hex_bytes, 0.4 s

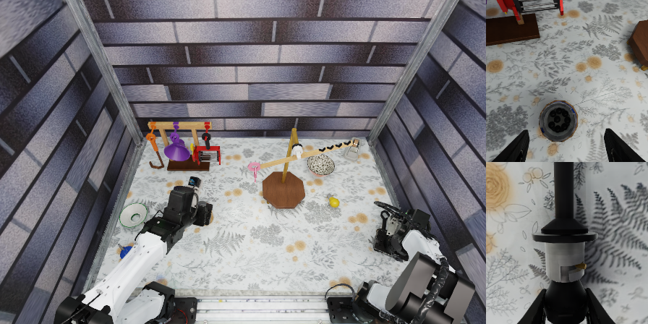R 490 867 310, 10 96 26, 91 2 -42, 38. L -148 755 415, 21 69 69, 97 -4 -25, 73. Camera 893, 0 78 63, 100 0 0

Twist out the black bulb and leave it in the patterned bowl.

8066E858B9CA6CF7ADFFF905ADB8C25CA9E4C7D423
